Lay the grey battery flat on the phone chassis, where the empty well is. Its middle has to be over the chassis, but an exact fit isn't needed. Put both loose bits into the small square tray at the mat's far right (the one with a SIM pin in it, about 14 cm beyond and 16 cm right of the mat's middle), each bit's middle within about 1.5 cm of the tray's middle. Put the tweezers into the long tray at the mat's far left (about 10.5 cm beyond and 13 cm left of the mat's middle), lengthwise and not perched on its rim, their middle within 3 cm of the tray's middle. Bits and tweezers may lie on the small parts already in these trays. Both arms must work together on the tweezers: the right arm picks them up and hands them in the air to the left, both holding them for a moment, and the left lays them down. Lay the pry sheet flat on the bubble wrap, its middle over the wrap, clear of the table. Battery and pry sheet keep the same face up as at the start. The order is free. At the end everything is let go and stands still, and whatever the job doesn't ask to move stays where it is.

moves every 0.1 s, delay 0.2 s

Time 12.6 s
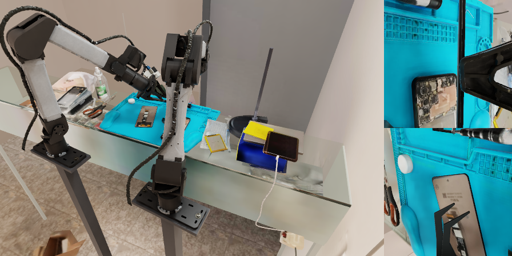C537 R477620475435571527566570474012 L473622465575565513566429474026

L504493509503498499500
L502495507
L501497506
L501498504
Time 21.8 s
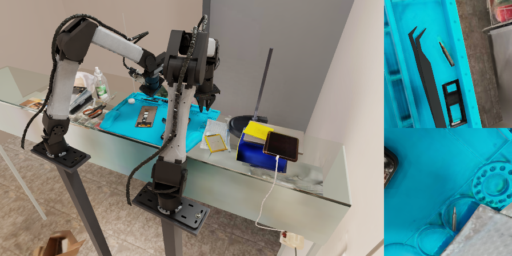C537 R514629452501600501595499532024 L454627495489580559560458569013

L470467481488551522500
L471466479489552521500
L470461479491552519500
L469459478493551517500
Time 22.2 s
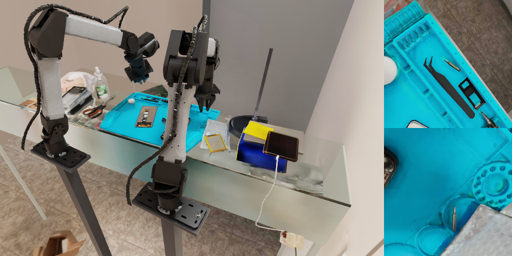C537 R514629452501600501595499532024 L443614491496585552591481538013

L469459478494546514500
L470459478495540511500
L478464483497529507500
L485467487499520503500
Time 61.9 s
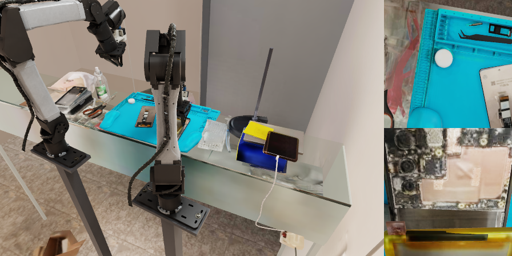C537 R485639443500600502595501468065 L428594482510590543598500479013

R501513495497500501500
R501507497
hold
hold
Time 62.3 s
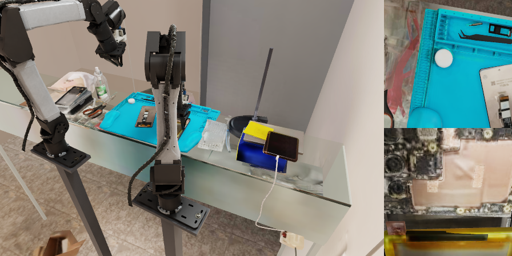C537 R485643442500600499595500468065 L428594482510590543598500479013

hold
R500499500500500500514
R500500500500500500508
hold
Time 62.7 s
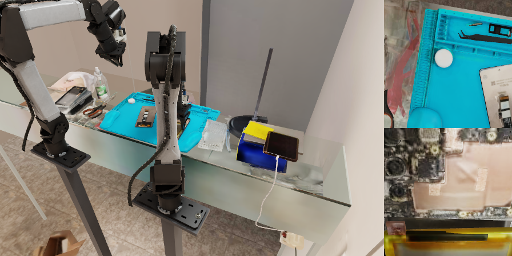C537 R485643442500600499595500468071 L428594482510590543598500479013

hold
hold
hold
hold
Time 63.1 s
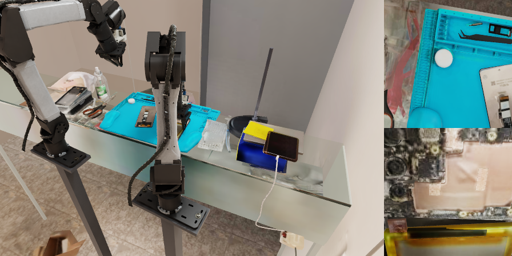C537 R485643442500600499595500468073 L428594482510590543598500479013

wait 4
R500491500
R500483500
R497475504500489499500
R493467510501477500500
R489468516501462500500
R485475516500452500500
R481484515498445499500
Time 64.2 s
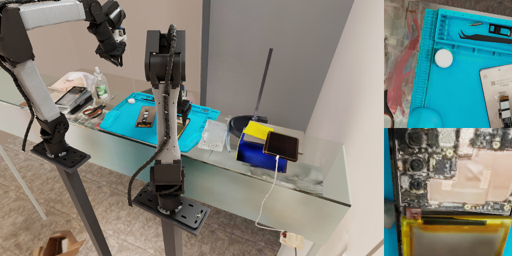C537 R485636446500600501598501482073 L428594482510590543598500479013

R479492514497443498500
R480493514497448498500
R482491515498453499500
R485489513498465499500
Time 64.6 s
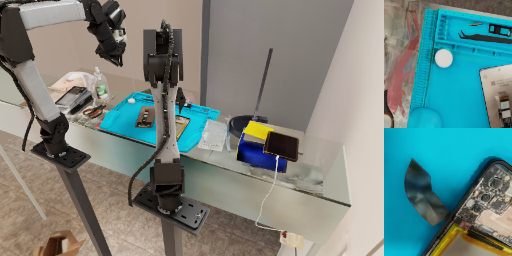C537 R477632453500600502592500538073 L428594482510590543598500479013

R487490510498475499500
R492494503497485499500
R495497498497491499500
R498499496497495499500
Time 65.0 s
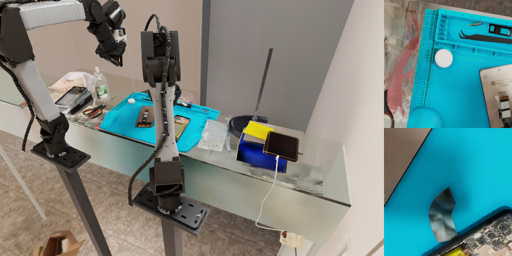C537 R474629458499600503581499558073 L428594482510590543598500479013

R499499497498497499500
R499499499
hold
hold
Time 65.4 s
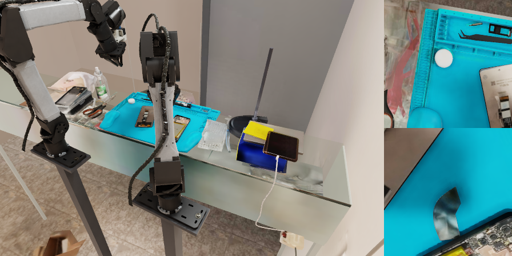C537 R474629457500600501579500561073 L428594482510590543598500479013

hold
hold
hold
hold
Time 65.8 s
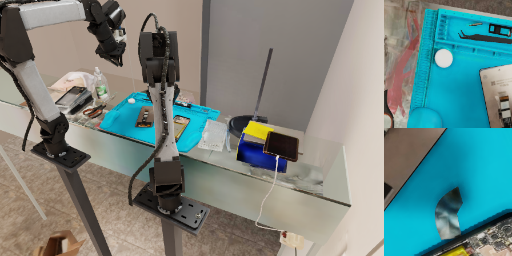C537 R473629457500600500579500562073 L428594482510590543598500479013

hold
R499510509504501501466
R497519518508501501466
R498532512505501501482
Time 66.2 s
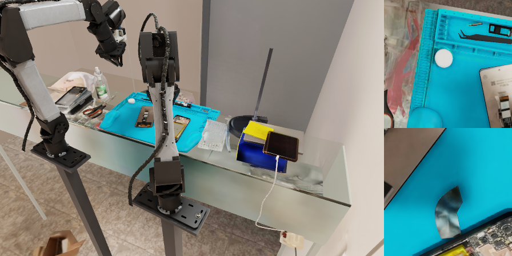C537 R474629457500600500579500562057 L428594482510590543598500479013

R499543501501501500500
R500541496498501500500
R500533496
R500522500501501500500
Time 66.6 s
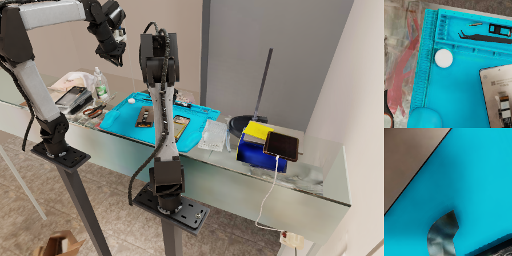C537 R473639457500600501579499562039 L428594482510590543598500479013

R500517500501501500500
R500513499
R500513497499501500500
R500511496
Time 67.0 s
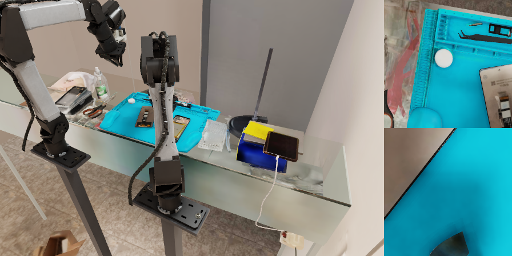C537 R473644458500600501579499562039 L428594482510590543598500479013

R500508497
R500506497
R500505497
R500505497
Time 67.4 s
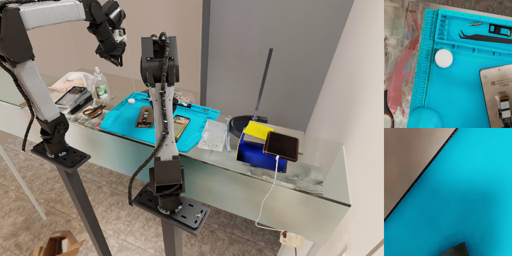C537 R474645457501600500579500562039 L428594482509590543598500479013

R500505497
R500504498
R500503499
R500503498
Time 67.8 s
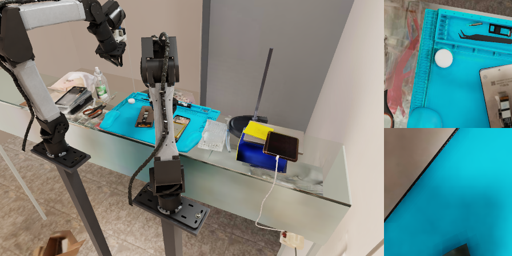C537 R474646457501600500579500562039 L428594482509590543598500479013

R500502498
R500503498
R500503498
R500502498
R500502498
R500502497
R500503498
R500502498
R500502498499501500494
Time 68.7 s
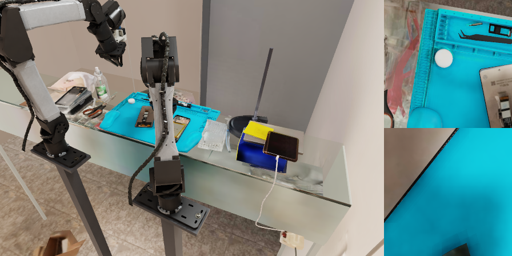C537 R474646457501600500579499562039 L428594482509590543598500479013

R500502498499501500494
R500502498499501500488
R500502499500501500488
R501502499500500500488
